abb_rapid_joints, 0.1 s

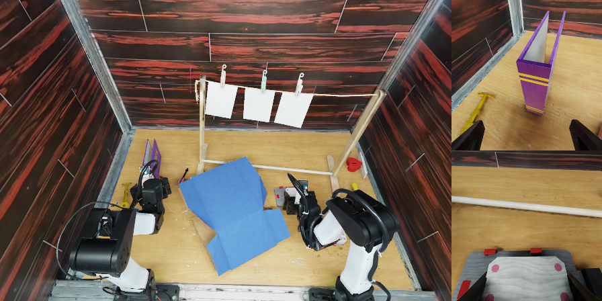R joints 23 111 20 65 18 8, 375 -217 25, 91 3 -42, 3 -100 0, 74. L joints -1 91 23 41 -26 -8, 376 367 87, 82 41 -41, 42 -91 -7, 91. Camera -101 53 893, 63 2 -78, 3 -100 0
T_ROB_R: MoveAbsJ [23.4,110.7,20.2,65.1,17.8,7.6], vmax, fine, tool0;
T_ROB_R: g_MoveTo 73.9;
T_ROB_L: MoveAbsJ [-0.9,90.5,22.8,41.0,-25.9,-8.2], vmax, fine, tool0;
T_ROB_L: g_MoveTo 91.2;

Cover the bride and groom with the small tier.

T_ROB_R: MoveAbsJ [23.4,110.6,20.1,65.0,17.6,7.6], vmax, fine, tool0;
T_ROB_R: g_MoveTo 88.8;
T_ROB_L: g_MoveTo 91.4;
